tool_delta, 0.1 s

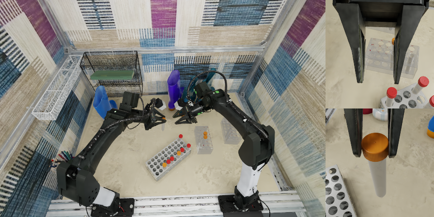R 58 632 441, -86 48 -18, -21 -1 98, 35. L -7 601 422, 86 47 21, 24 0 -97, 20. Camera 887, -1 78 63, 100 1 0

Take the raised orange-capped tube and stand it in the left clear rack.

R501496500502501502501 L498502499498500499496
